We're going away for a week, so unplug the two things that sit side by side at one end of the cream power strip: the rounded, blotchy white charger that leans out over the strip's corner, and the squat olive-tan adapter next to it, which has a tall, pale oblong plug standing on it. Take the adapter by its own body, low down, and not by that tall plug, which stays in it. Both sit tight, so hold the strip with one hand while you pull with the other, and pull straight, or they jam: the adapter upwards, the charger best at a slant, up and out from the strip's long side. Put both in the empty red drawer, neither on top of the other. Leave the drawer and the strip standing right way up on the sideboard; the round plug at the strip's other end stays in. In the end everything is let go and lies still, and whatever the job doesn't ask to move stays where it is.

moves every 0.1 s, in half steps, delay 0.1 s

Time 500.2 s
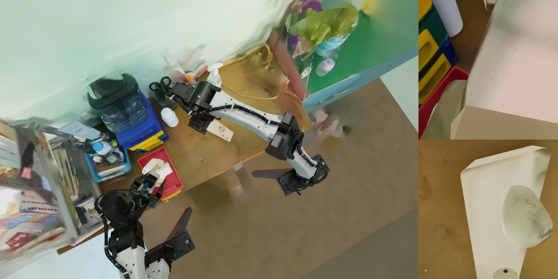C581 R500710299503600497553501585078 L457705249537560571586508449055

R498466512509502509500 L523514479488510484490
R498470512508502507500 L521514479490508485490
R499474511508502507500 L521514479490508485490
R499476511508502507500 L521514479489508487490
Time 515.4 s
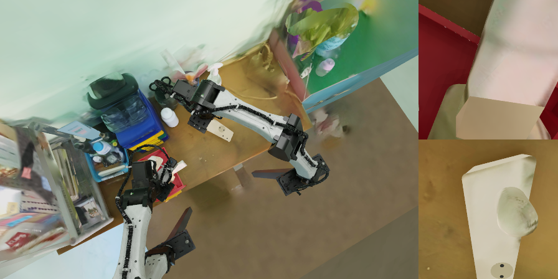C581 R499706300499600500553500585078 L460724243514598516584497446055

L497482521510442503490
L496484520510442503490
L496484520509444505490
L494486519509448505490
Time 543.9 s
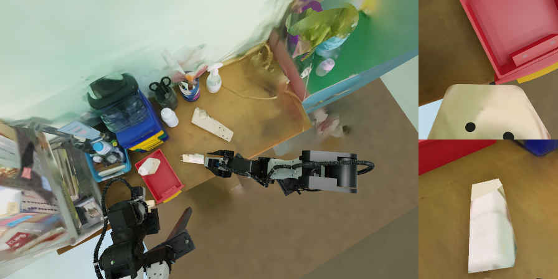C581 R500726262415550519514486598050 L450699218497597523599501510055

R466488508534494510500
R462488506529496509500
R457484508526498510500
R458486506517500510500
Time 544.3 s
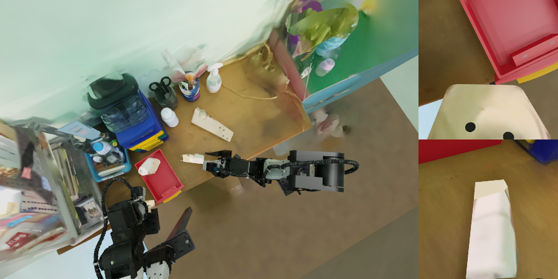C581 R498728263414547521510474596050 L450699218497597523599501510055

R462490506512502507500
R469494506509502505500
R472496505507502504500
R479496504505504503500
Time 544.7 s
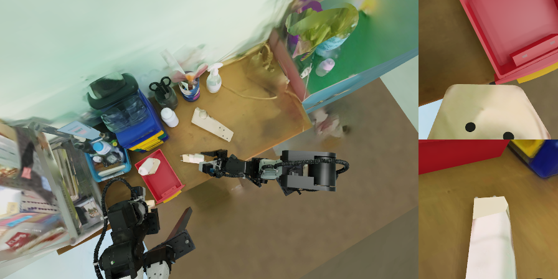C581 R494727264413544522509469595050 L450699218497597523599501510055

R485496503505504503500
R487498502503504502500
R487496502
R487498502
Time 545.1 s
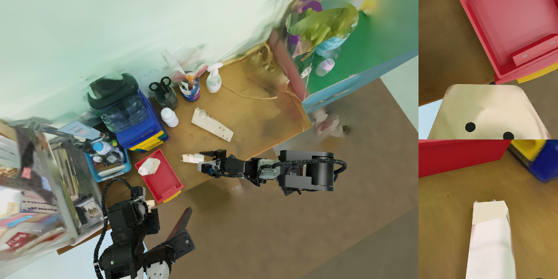C581 R493727264413544522509469595050 L450699218497597523599501510055

R487498502
R487496502
R487496502
R487498502
R487498502
R487496502
R487498502
R487498502
R485498503
R482498504
R483498502503504502460
R486500501503504502460
R487498502503504502469
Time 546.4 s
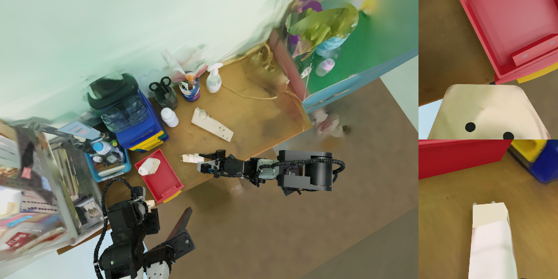C581 R493727264413543522509469595031 L450699218497597523599501510055

R487498502503504502471
R487498502503504502471
R487498502503504502471
R487498502
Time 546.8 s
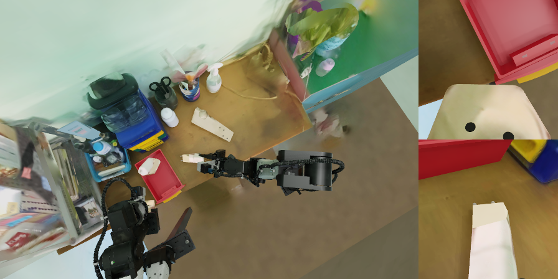C581 R493727264413543523509469595030 L450699218497597523599501510055

R487498502
R487498502
R490498501
R496498500
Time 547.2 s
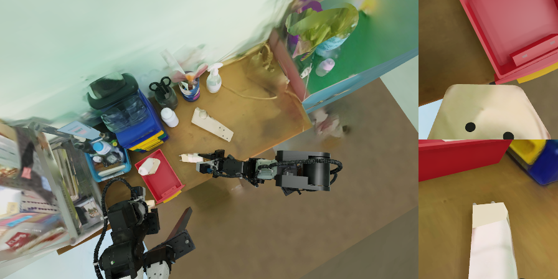C581 R491727264413542524510468594030 L450699218497597523599501510055

hold
hold
hold
hold
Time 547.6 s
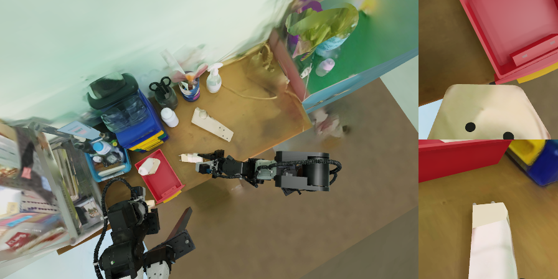C581 R491727264413542525511467594030 L450699218497597523599501510055

R504484500 L509502512504512500490
R512470500 L519502527507522499490
R523450499499498497490 L533504544512536500490
R535432499496498495490 L544506557514548499490
R548426497491496491490 L549508564517554498490
R562444496487492482490 L552508568518556496490
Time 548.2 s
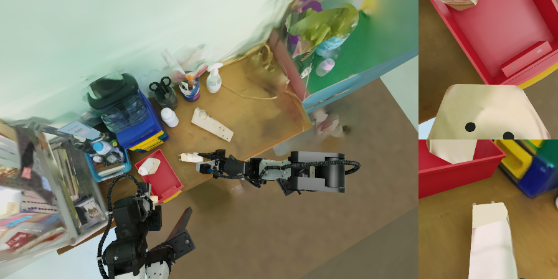C581 R492719264412541525512467594030 L453699223499596527600502496055

R571470491483490470490 L554506571520558497490
R577484493477488462490 L556506572521560496490
R573490488477486460490 L559504572523560497490
R563484485475486463490 L560504572524560495490
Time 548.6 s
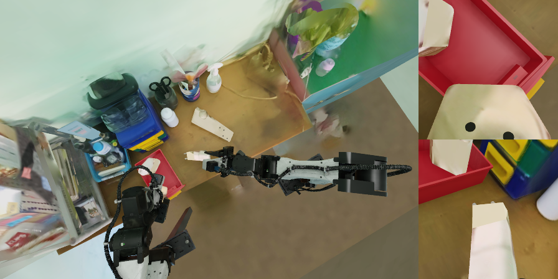C581 R500708265415548522508470595030 L459701232507594532596503472055

R555480483476486469490 L563504572524562495490
R555482480477486471490 L563506572522562494490
R552486481479486477490 L563506572522562494490
R546484482481488480490 L565506573524560493490
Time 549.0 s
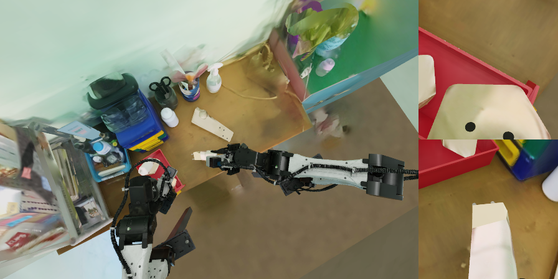C581 R506704265422560515501477597030 L465704240516592535586505448055

R535486483484490487490 L564504570525558491490
R523486483488490493490 L564504570528556490490
R517486486492492498490 L563510565526554490490
R513484489493494501490 L562516562524550490490
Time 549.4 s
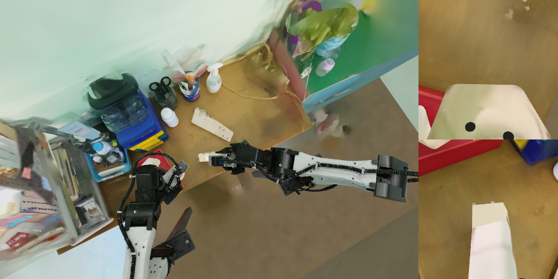C581 R510704264426567510498482598030 L471708248525590535571507430055

R509480491494494503490 L559522554522546489490
R507476492495494504490 L558526548518542487490
R505476491494494506490 L556524540517538489490
R504476493494494506490 L552526534516536488490
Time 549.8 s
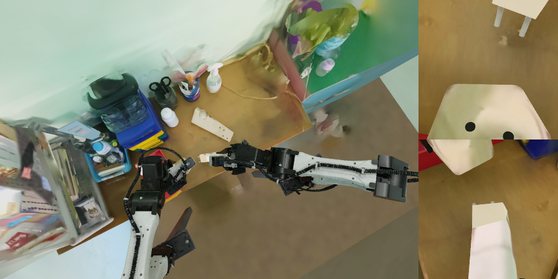C581 R510705264427568510497483599030 L476713255533588535558510419055

R504474493494494506490 L547522526513532489490
R504474493494496506490 L543522522510528490490
R504474493494496506490 L539514512508522490490
R504474493496496507490 L535506508508518490490
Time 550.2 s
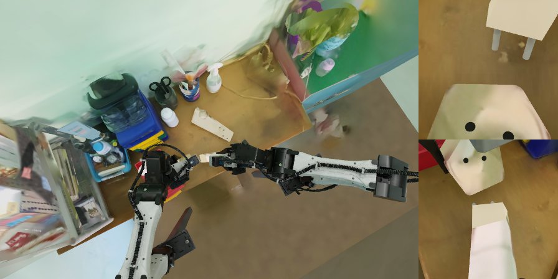C581 R510705263427568509497483599030 L479717259537586535550513414055

R504474493496496507490 L530500503506514490490
R504474493494496506490 L528500499503512490490
R504474493494496506490 L526502498503512490490
R504474493496496507490 L526502498502512492490
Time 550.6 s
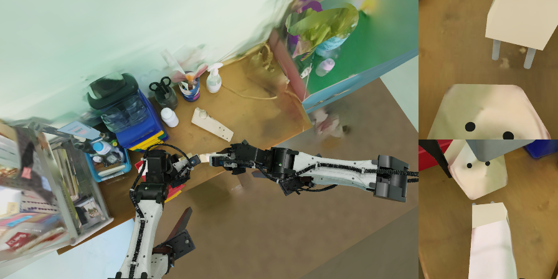C581 R510705263427568509497483599030 L480717260539585536548514413055

R504474493496496507490 L526502498502510492490
R504476493494496506490 L524502497500510491490
R504474493494496506490 L526502498500510491490
R504474493494496506490 L524502497500510491490
R504474493496496507490 L524502497500510491490
R504474493496496507490 L526502498500510491490
R504474493494496506490 L524502497500510491490
R504474493494496506490 L524502497500510491490
R497476494495494509490 L524502497500510491490
R489476491495492513490 L527502497500510491490
R482478492496492516490 L524502497500510491490
R477478492495492518490 L523502497501510494490
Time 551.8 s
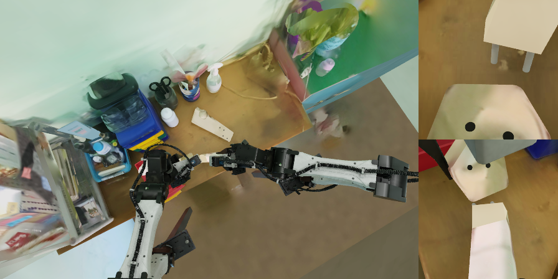C581 R510705263427567509497483599030 L481717260540585535547514413055

R482484492495492513490 L519502499501508494490
R490490492494492510490 L519504499501508494490
R495490493495494509490 L519502499501506494490
R498490492494494506490 L517504498501506494490
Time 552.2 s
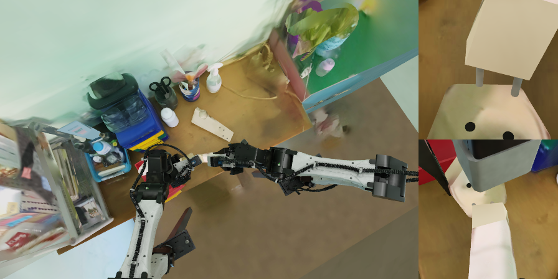C581 R507703263424564508496483599030 L481717260540584535547514413055

R501494494495494504490 L517504498500506496490
R501494494495494504490 L517504498500506496490
R501494494495494504490 L517502498500506496490
R501496494495494504490 L515502497500506496490
R501496494495494504490 L515502497500506496490
R501496494495494504490 L515502497500506496490
R502496492495494504490 L515502497500506496490
R501496494495494504490 L515502497500506496490
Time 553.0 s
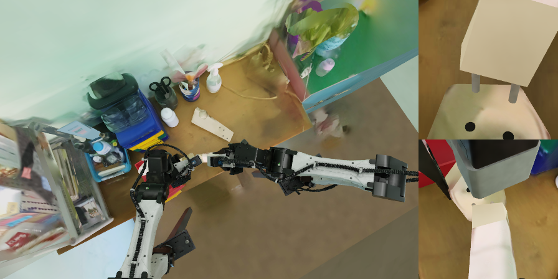C581 R507703263423564508496483598030 L482717260541584535546514413055

R501496494495496504490 L514502499500506496490
R503496495496496503490 L510504499
R503498495 L505502498
R503498495 L503502499
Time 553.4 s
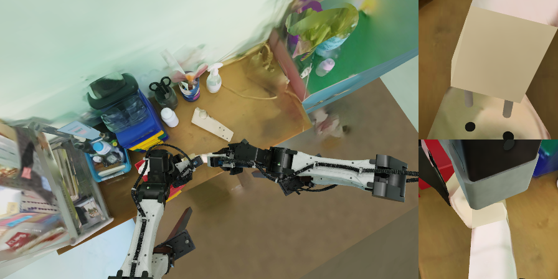C581 R507703263423563507495484599030 L483718259543584534545514412055

R503498495
R503498495
R503498495
R504498497
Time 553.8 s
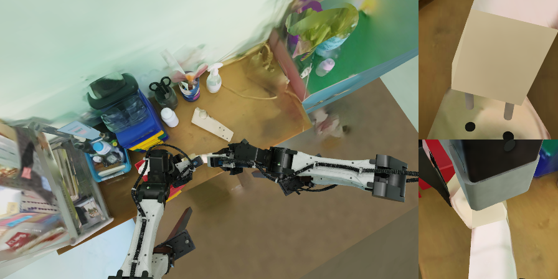C581 R507703263423563506495484599030 L483718259543584534545514411055

R504498497
R504498497
R504498497
hold
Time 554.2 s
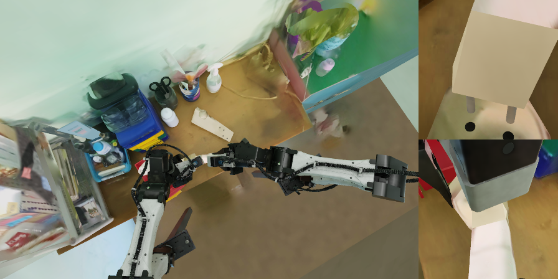C581 R507703263422563505494485599030 L483718259543583534544513411055

hold
R501502498
R497502498501500503490
R494504499
R490504497500502504490
R492504498
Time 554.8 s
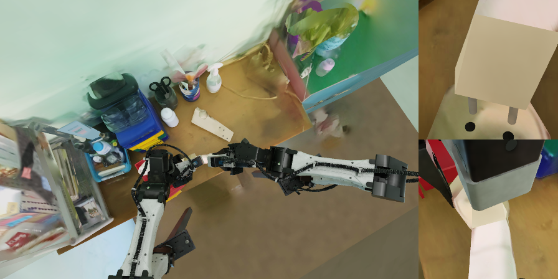C581 R507703262422562505494485599030 L483718259543583534544513411055

R494506499
R496508500
R498508499
R498510499
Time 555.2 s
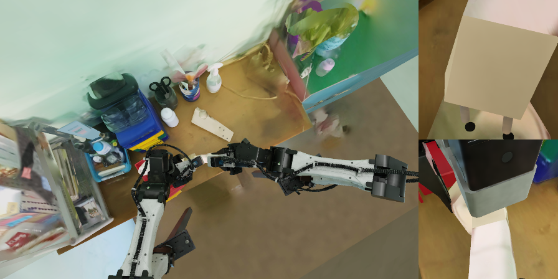C581 R506702263421561505495484599030 L483718259543583534544513411055

R498510499
R498510499
R498510499
R498510499
R498510499
R498510499
R498510499
R500506500
hold
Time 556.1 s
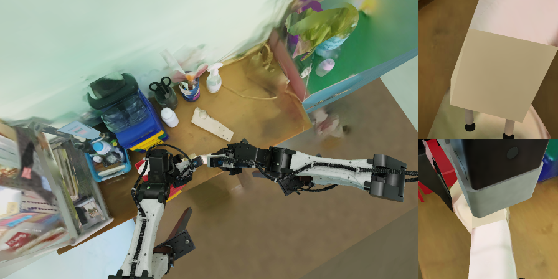C581 R506703262421561505494485599030 L483718259543583534544513411055

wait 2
R500502500
R498502499502502497490
R496504500
R496504500
R495502504
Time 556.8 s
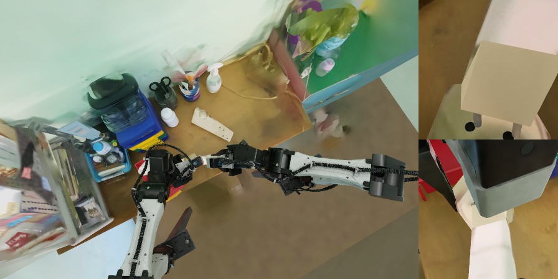C581 R506704261422562504494486599030 L483718259543583534544513411055

R495496504
R494496503
R493496505
R491496504
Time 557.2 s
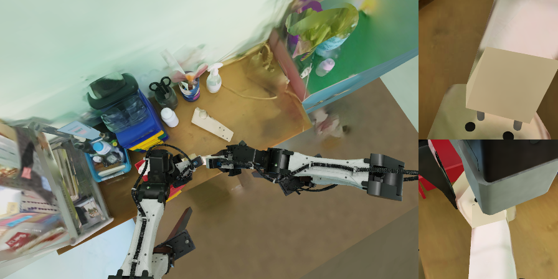C581 R506705261422563504494486599029 L483718259543583534544513411055

R491494504
R489494503
R487494502
R486496501
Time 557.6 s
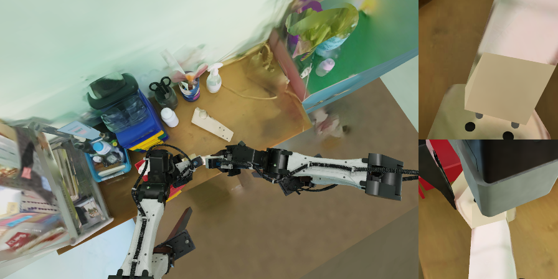C581 R505706261422563505494486599029 L483718259543584534544513411055

R486498501 L501496503
R485498498 L501494503
R486500497 L503494504
R487500495 L503492502
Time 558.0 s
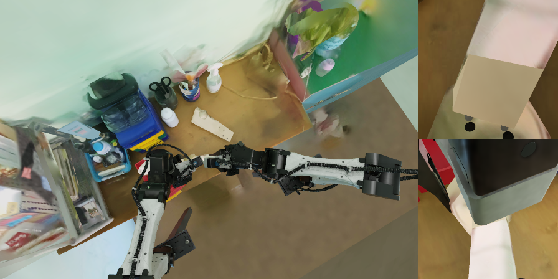C581 R504706262422562507496485599029 L483719259542584534544513411055

R485502494 L505492503
R488500493 L507490504
R490498492 L507488504
R492498493 L509486505503502495490
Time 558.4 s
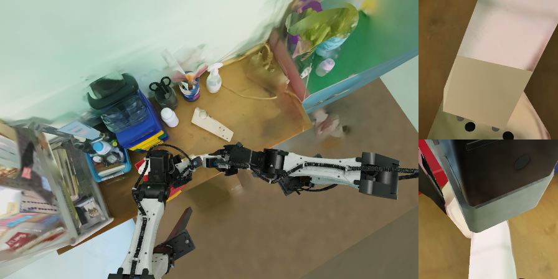C581 R503707262422562508497484599029 L482720259541585533545513412055

R492496493 L509486505503502495490
R492496493 L509486505503502495490
R492496493 L509486505503502495490
R492496493 L509486505504502493490
R492496493 L509486505503502495490
R492496493 L509486505503502495490
R494496494 L510486508506502494490
R497498494 L509484509506502494490
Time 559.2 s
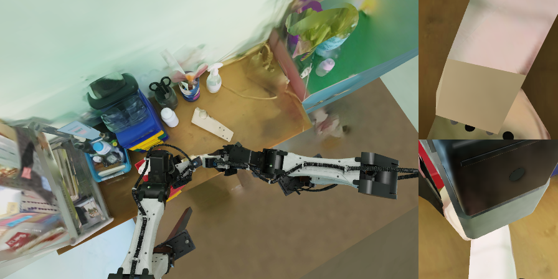C581 R502706262422562508497484599029 L482720258541585532545512411055

R499502493 L509484509506502494490
R501502494 L509484509506502494490
R501502494 L508484511506502494490
R500502496 L509484512507502495490
R500502496 L509484512507502495490
R500502496 L509484512507502495490
R503504495 L509484512507502495490
R503504495 L509484512507502495490
R503504495 L508484511506502494490
R510496499 L508484511506502494490
R518490501 L508484511506502494490
R526486503 L508484511507502495490
R532480504 L508484511507502495490
R529480505 L505486512506500497490
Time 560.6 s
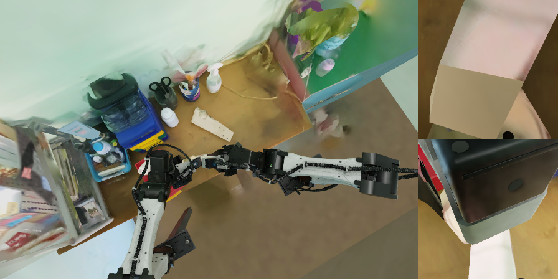C581 R503705262422562507497484599029 L483719258543585532544511411055

R525482505 L499490511
R519486506 L495492509
R517488507 L492494507
R513484510 L491496504502496505490
